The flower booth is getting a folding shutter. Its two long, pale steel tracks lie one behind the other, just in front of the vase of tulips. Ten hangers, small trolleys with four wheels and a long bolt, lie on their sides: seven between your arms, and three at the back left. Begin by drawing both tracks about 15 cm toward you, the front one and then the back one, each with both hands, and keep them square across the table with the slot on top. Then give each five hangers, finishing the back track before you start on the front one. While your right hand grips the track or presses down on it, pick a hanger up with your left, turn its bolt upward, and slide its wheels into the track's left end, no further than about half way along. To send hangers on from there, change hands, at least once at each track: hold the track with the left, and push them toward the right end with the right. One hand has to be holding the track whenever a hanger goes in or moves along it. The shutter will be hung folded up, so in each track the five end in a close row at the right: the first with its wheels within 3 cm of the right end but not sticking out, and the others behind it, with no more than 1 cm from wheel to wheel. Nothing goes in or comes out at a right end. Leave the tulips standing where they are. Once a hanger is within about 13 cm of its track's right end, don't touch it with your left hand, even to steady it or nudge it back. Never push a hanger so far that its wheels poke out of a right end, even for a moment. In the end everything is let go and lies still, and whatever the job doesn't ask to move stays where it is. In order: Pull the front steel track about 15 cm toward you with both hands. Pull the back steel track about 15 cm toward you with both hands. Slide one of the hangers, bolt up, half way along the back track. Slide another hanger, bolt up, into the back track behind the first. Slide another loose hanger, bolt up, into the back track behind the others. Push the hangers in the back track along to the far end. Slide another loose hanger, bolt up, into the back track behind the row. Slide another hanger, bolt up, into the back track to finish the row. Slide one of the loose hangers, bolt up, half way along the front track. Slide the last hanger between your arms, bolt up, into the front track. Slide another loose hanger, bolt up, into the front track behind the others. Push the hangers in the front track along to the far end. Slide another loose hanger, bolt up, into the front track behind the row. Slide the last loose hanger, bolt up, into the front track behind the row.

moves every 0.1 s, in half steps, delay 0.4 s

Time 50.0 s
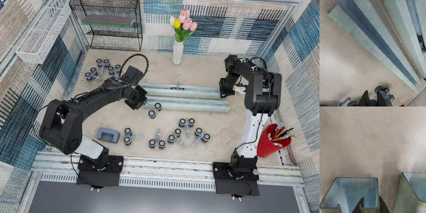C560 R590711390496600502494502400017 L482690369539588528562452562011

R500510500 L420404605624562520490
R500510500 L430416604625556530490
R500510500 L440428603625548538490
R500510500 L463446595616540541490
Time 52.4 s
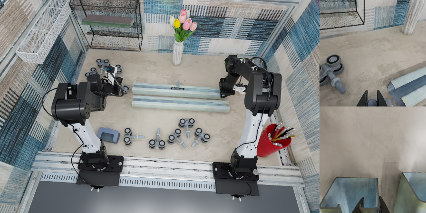C560 R590711390496600502494502400017 L450694406545532584589496454011

R500510500 L500486502
R500510500 L500494500
R500510500
R500510500
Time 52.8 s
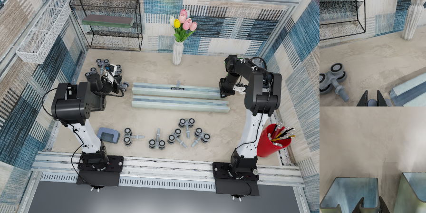C560 R590711390496600502494502400017 L449691407545527585589500454011

R500510500
R500510500
R500510500 L500508502502500498490
R500510500 L502512504506500496490
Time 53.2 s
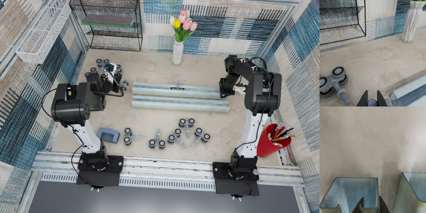C560 R590711390496600502494502400017 L449689408545525586589501454011

R500510500 L504526504508500495490
R500510500 L506544504504500494490
R500510500 L506556502499500492490
R500510500 L504554502499498490490
R500510500 L510540501499496492490
R500510500 L518532501498496494490
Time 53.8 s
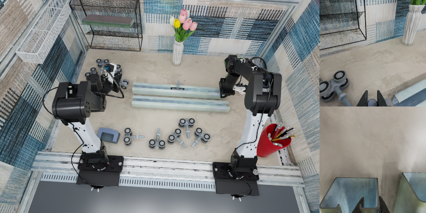C560 R590711390496600502494502400017 L450689408545521587588504453011

R500510500 L528520498498496494490
R500510500 L530518500498496494490
R500510500 L528522500494494496490
R500510500 L524526500492494497490
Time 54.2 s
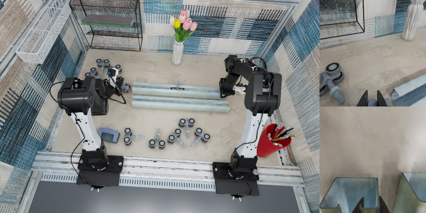C560 R590711390496600502494502400017 L451697408545520587589501453011

R500510500 L523526506492494495490
R500510500 L521524510492494495490
R500510500 L511520513494484494490
R500510500 L501516516496474494490
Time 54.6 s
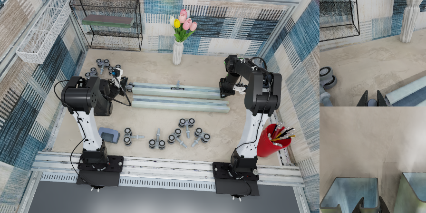C560 R590711390496600502494502400017 L456697409544519588589502454011

R500510500 L501516510496466496490
R500510500 L498514506498460496490
R500510500 L506514502498466496490
R500510500 L514516499498472496490
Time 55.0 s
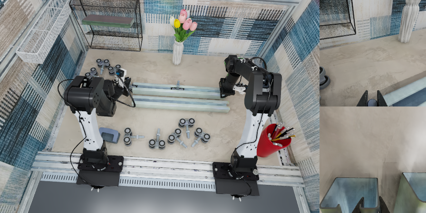C560 R590711390496600502494502400017 L461697409543520588590501456011

R500510500 L518516499498482496490
R500510500 L518518501496486496490
R500510500 L524514500496492496490
R500510500 L532510499496494498490
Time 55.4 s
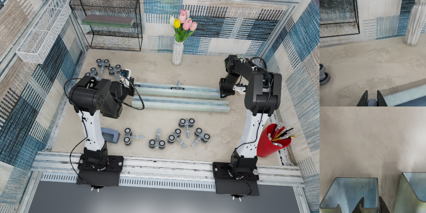C560 R590711390496600502493502400017 L465698409532520593595501468011

R500510500 L536508497496498498490
R500510500 L538506497496502498490
R500510500 L522508500496500496490
R500510500 L510508503496500496490
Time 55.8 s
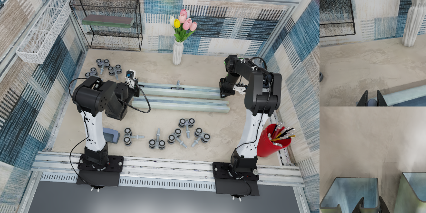C560 R590711390496600502493502400017 L471697408529519594595501470011

R500510500 L504508506496498496490
R500510500 L504508506496498496490
R500510500 L504508506496498496490
R500510500 L504508506496500496490
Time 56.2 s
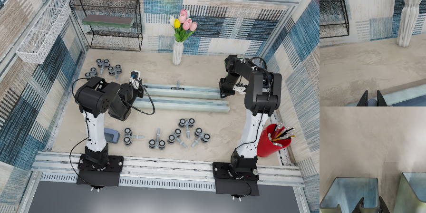C560 R590711390496600502494502400017 L476697407530519594595502469011

R500510500 L504508504
R500510500 L500506504
R500510500 L498506502
R500510500 L498506502
R500510500 L498506502
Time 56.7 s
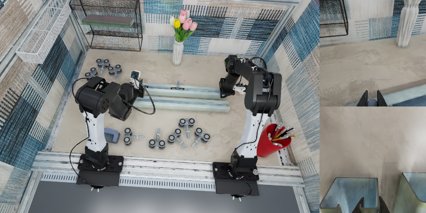C560 R590711390496600502494502400017 L476697407530520593595501469011

R500510500 L498506502
R500510500 L498504500
R500510500 L498504498
R500510500 L498504498
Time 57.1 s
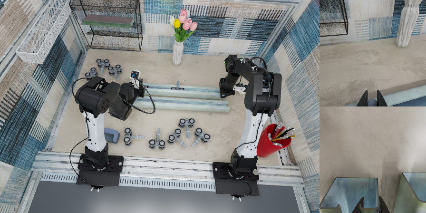C560 R590711390496600502494502400017 L477697407530520593595500469011

R500510500 L498504498
R500510500 L498504498
R500510500 L498504498
R500510500 L498504498
R500510500 L498504498
R500510500 L498504498
R500510500 L500504498
R500510500 L500504498
R500510500 L500504498
R500510500 L498504498
R500510500 L516500497498500498490
R500510500 L534498495
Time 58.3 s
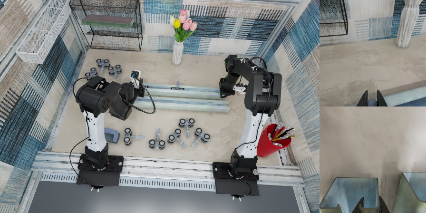C560 R590711390496600502494502400017 L477697407530520593595500470011

R500510500 L566496495
R500510500 L592496497500500496490
R500510500 L604496500
R500510500 L604496500498496496490
R500510500 L590496501498494496490
R500510500 L580498502498492498490
R500510500 L556498504498492498490
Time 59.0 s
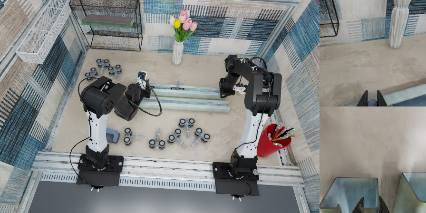C560 R590711390496600502494502400017 L487697406532519593595500467011

R500510500 L537500505496492500490
R500510500 L513500507496490502490
R500510500 L503502508496492502490
R500510500 L500500506498494502490
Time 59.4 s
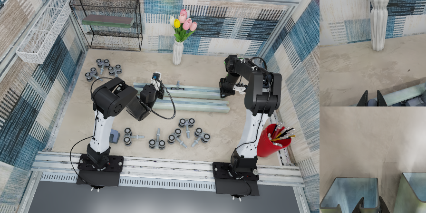C560 R590711390496600502494502400017 L504697405534519592594499466011

R500510500 L500502506
R500510500 L500500506
R500510500 L500500506
R500510500 L502502504
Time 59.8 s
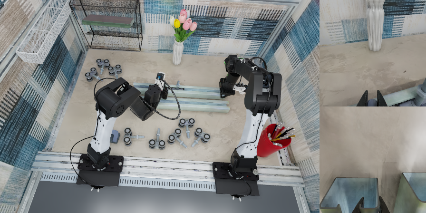C560 R590711390496600502494502400017 L507697405532520593594500467011

R500510500
R500510500
R500510500
R500510500
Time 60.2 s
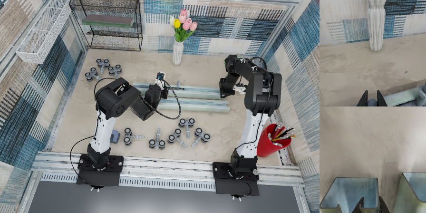C560 R590711390496600502494502400017 L507697405531520593595500469011

R500510500 L500500502500500500514
R500510500 L500500502500500500510
R500510500 L498492494500500500524
R500510500 L488496481494500502515
R500510500 L481488459490502505509
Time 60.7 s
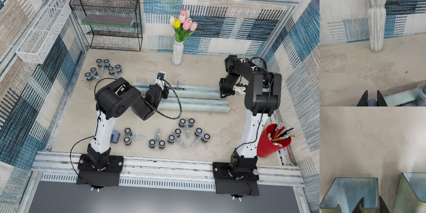C560 R590711390496600502494502400017 L507697405530520593595500469011

R500510500 L477472440486504505500
R500510500 L482478421475512508500
R500510500 L487498413463518511500
R500510500 L487536407447524516500
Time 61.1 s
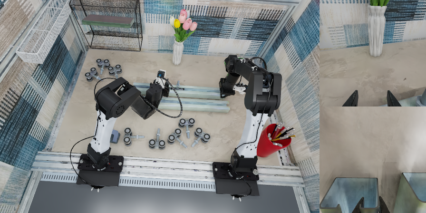C560 R590711390496600502494502400017 L508694406530517594595498470035

R500510500 L486568399435528521500
R500510500 L486588393426528526511
R500510500 L483596385422528528511
R500510500 L480596379418526527510
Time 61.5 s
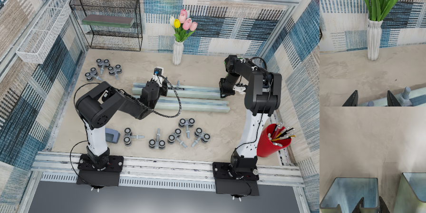C560 R590711390496600502494502400017 L506681398534519592594493467035

R500510500 L480584377418524525505
R500510500 L480572373414520523500
R500510500 L476568368412518523500
R500510500 L469568358404514524500
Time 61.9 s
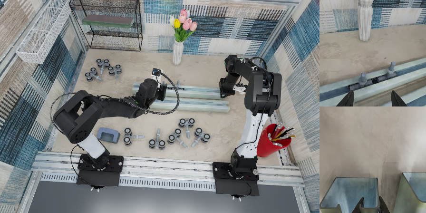C560 R590711390496600502494502400017 L504683387542542580591488459047

R500510500 L462568349400510524500
R500510500 L457564333390504527500
R500510500 L454560321384500531500
R500510500 L451562313376494536500
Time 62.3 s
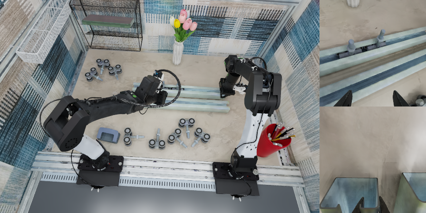C560 R590711390496600502494502400017 L505686375545568558588478458050

R500510500 L445564308373488542500
R500510500 L438562328391488541500
R500510500 L440552352411490539500
R500510500 L445538392438494529500
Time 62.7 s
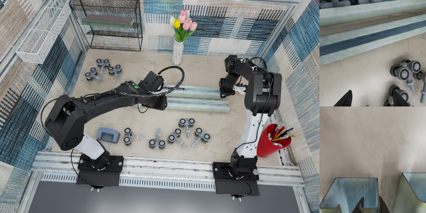C560 R590711390496600502494502400017 L504688359542588524589467468050

R500510500 L456530423458498523500
R500510500 L463520443471500516500
R500510500 L466518449475502516500
R500510500 L466516451477502516500
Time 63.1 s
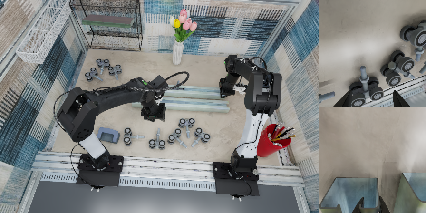C560 R590711390496600502494502400017 L501696343529595487594469487050

R500510500 L464516451477502516500
R500510500 L464516451477502516500
R500510500 L466516451477502516500
R500510500 L466516454479502514500
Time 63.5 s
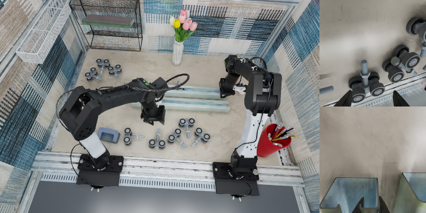C560 R590711390496600502494502400017 L500697341528594482595470490050

R500510500 L471512462483502511500
R500510500 L478506476489502509500
R500510500 L489500487494500504500
R500510500 L496500494
R500510500
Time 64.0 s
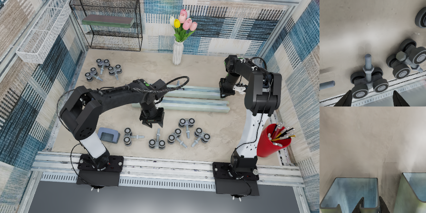C560 R590711390496600502494502400017 L498698337524594476596473491050

R500510500
R500510500
R500510500
R500510500 L509514511502502498493
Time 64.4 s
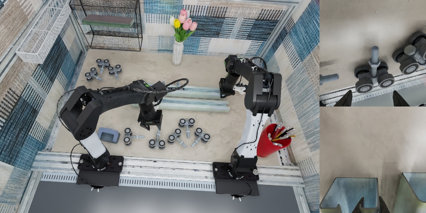C560 R590711390496600502494502400017 L496699335522594472597475492050

R500510500 L520530521504504498493
R500510500 L528552528504506496485
R500510500 L535564533506508496489
R500510500 L537566531508508493492
R500510500 L536562527507506491500
R500510500 L525548518508504493500
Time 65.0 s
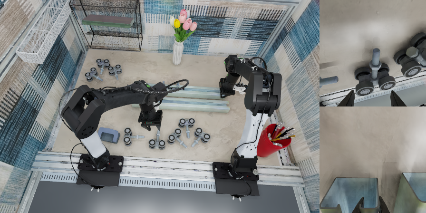C560 R590711390496600502494502400017 L497701335520594471597477492041

R500510500 L519536511506504496500
R500510500 L513518509506504496500
R500510500 L511510509506502496500
R500510500 L509506509
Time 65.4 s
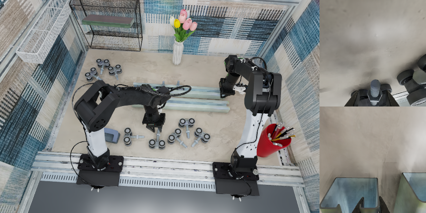C560 R590711390496600502494502400017 L500712337519593470597477490032

R500510500 L507504508
R500510500 L507504508
R500510500 L507504508
R500510500 L505502508
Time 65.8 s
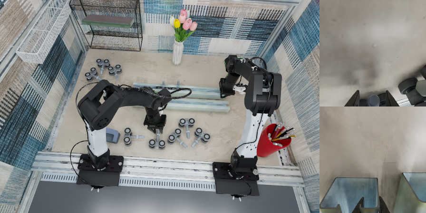C560 R590711390496600502494502400017 L501715337519593470597477489032

R500510500 L502502506
R500510500 L500502504
R500510500
R500510500
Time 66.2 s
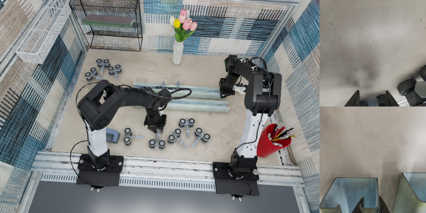C560 R590711390496600502494502400017 L501715338520594471596476489032

R500510500
R500510500
R500510500
R500510500 L500500502500500500469
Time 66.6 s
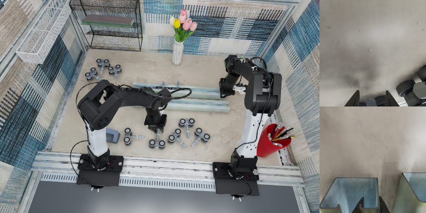C560 R590711390496600502494502400017 L502715338521594472596475488032

R500510500 L500500500500500500469
R500510500 L500500500500500500489
R500510500 L500500500500500500491
R500510500 L500500500500500500490
R500510500 L500500500500500500490
R500510500 L496478500
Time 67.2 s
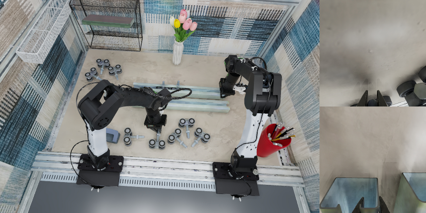C560 R590711390496600502494502400017 L502715338521594472596475488011

R500510500 L494454502
R500510500 L486422505
R500510500 L483388507502502496490
R500510500 L471368520509502481490
R500510500 L457364535516502471490
R500510500 L438380559529502460490
R500510500 L434394573538504453490
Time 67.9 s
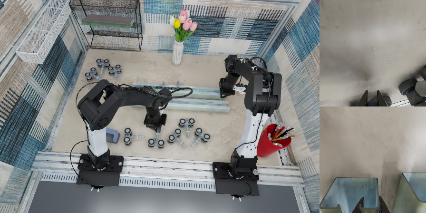C560 R590711390496600502494502400017 L501713339518594472597478486011

R500510500 L428408580546506450490
R500510500 L428414582552508450490
R500510500 L429416588560512451490
R500510500 L429414596570514452490
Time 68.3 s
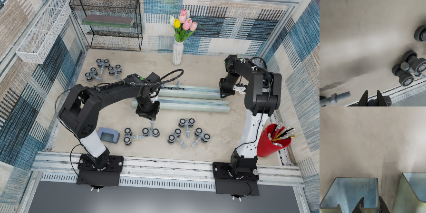C560 R590711390496600502494502400017 L493696349530594486594468484011

R500510500 L428414602579514460490
R500510500 L426414608587514463490
R500510500 L427418612592514473490
R500510500 L427420618597512478490
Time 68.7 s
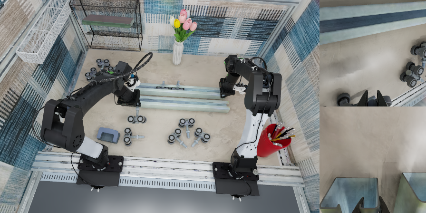C560 R590711390496600502494502400017 L475688362545589509588458480011

R500510500 L441424615597510486490
R500510500 L451430612596508491490
R500510500 L468440605590508495490
R500510500 L476442598584506499490
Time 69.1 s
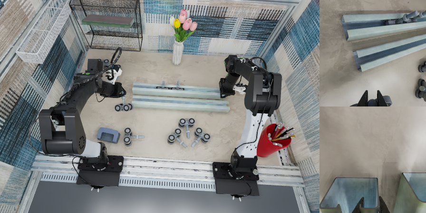C560 R590711390496600502494502400017 L457684377552577536585457469011

R500510500 L489440593583504504490
R500510500 L497434591583502508490
R500510500 L507436588583500510490
R500510500 L509438586581498512490
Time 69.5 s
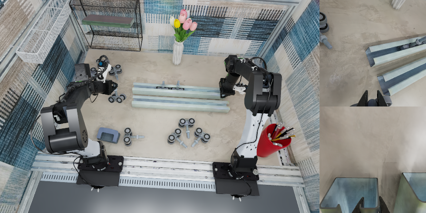C560 R590711390496600502494502400017 L447686389552562559586467460011

R500510500 L517438583579496512490
R500510500 L518432579577494512490
R500510500 L519430565567496509490
R500510500 L516438549553498506490
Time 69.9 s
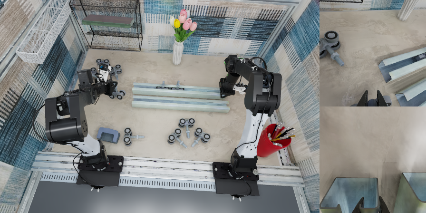C560 R590711390496600502494502400017 L445693397548551571587480455011

R500510500 L509438533540500503490
R500510500 L504438526534500499490
R500510500 L504436522530500500490
R500510500 L504436520528500498490
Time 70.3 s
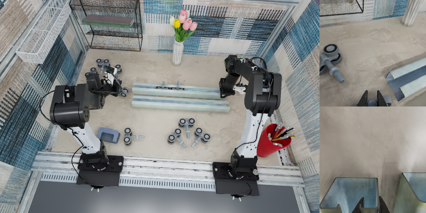C560 R590711390496600502494502400017 L449698404545540580588493454011

R500510500 L504438520528502498490
R500510500 L504436520528502498490
R500510500 L503438518528502500490
R500510500 L503440518526502500490
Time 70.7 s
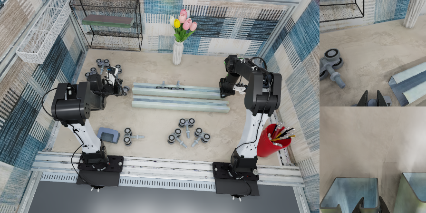C560 R590711390496600502494502400017 L449698405544538582589496454011

R500510500 L503446516524502500490
R500510500 L503452512520502500490
R500510500 L503460510518502501490
R500510500 L503468508514502501490
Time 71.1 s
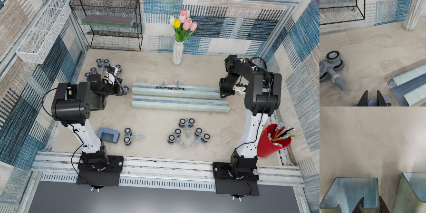C560 R590711390496600502494502400017 L449697406544536582589496455011

R500510500 L502474506510502501490
R500510500 L504484502
R500510500 L502490502
R500510500
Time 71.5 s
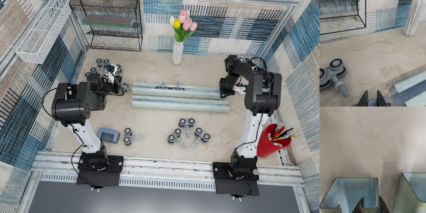C560 R590711390496600502494502400017 L449693407544530585589499454011

R500510500
R500510500
R500510500 L500506502502500500490
R500510500 L500512502504500498490
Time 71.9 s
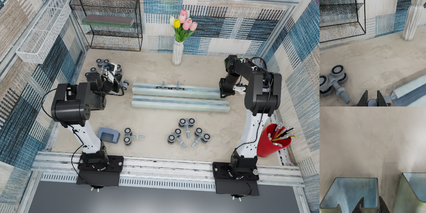C560 R590711390496600502494502400017 L450690408544527585589501454011

R500510500 L502524502506500498490
R500510500 L504542500
R500510500 L504562494498498494490
R500510500 L505566490496498494490
R500510500 L511556489494498494490
R500510500 L517544491494496496490
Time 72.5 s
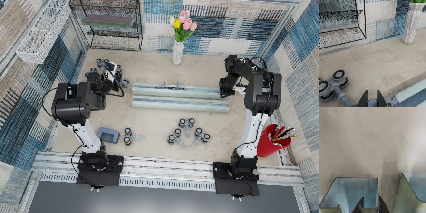C560 R590711390496600502494502400017 L450689409545523586588503453011

R500510500 L525530492496496498490
R500510500 L528528494494494498490
R500510500 L524532494492490499490
R500510500 L528530494492492499490
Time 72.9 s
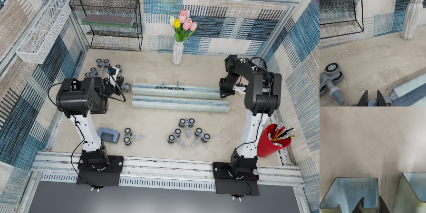C560 R590711390496600502494502400017 L452696408546523586588501452011

R500510500 L526528500494494496490
R500510500 L519522509496494496490
R500510500 L505518512496482496490
R500510500 L495516514496470498490
